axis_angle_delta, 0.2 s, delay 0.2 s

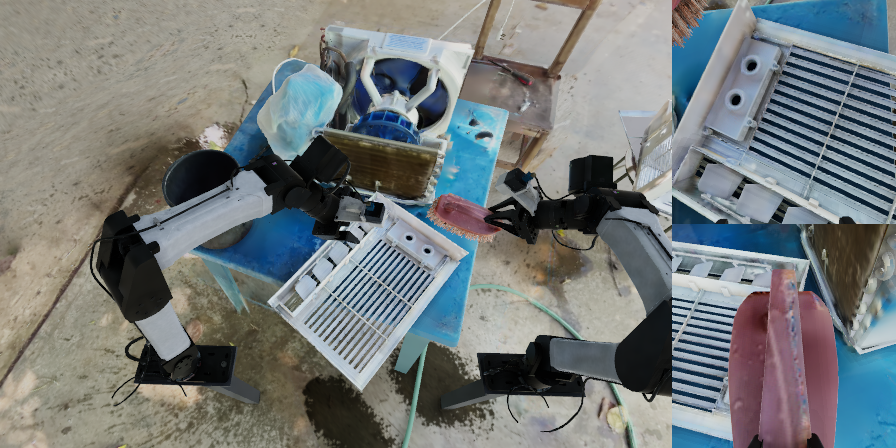R 288 -281 198, 34 71 -61, 89 -45 -2, 21. L 246 5 205, 2 -62 -79, -94 25 -22, 52. Camera -133 31 872, 50 2 -86, 3 -100 -1

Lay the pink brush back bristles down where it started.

right position: 3.3 -3.8 -6.5; rotation: -0.17 0.10 -0.98 13.5; gripper: 0.0
left position: 2.9 2.5 -5.7; rotation: 0.88 -0.22 -0.42 31.4; gripper: 5.2
